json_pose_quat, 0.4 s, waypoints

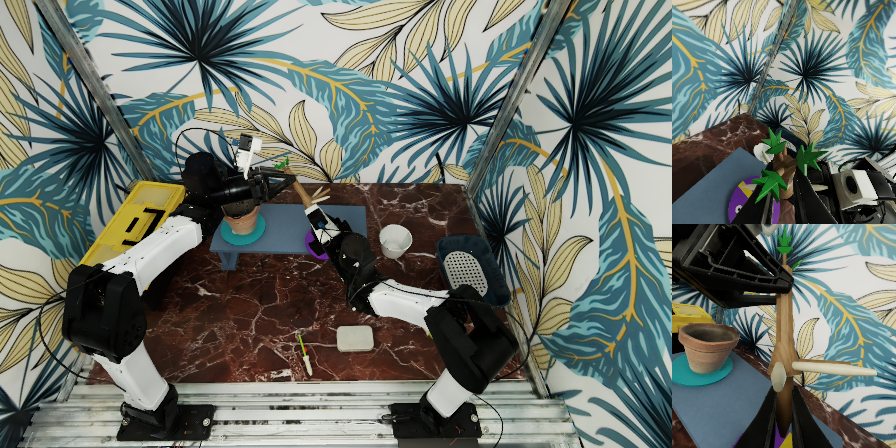R 405 -25 271, 88 47 8, 42 -84 36, 15. L 438 34 356, 29 -96 3, -85 -24 46, 16. Camera -115 -56 882, 62 -2 -78, -1 -100 2
{"right": {"position": [0.405, -0.025, 0.271], "rotation": [0.047, -0.616, -0.283, -0.734], "gripper": 0.015}, "left": {"position": [0.438, 0.034, 0.356], "rotation": [0.554, 0.641, -0.270, 0.457], "gripper": 0.016}}

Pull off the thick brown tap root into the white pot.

{"right": {"position": [0.406, -0.028, 0.256], "rotation": [0.041, -0.630, -0.288, -0.721], "gripper": 0.000}, "left": {"position": [0.439, 0.038, 0.368], "rotation": [0.549, 0.632, -0.273, 0.474], "gripper": 0.000}}
